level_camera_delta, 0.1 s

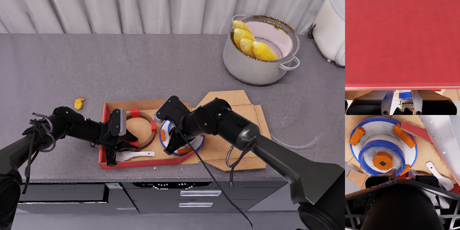R 14 630 318, -33 91 26, -59 1 -80, 23. L -119 671 306, 71 71 6, -8 -1 100, 24. Camera 711, 0 85 52, 100 0 0

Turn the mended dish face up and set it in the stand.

R495528501499500499499 L493469499490489497499
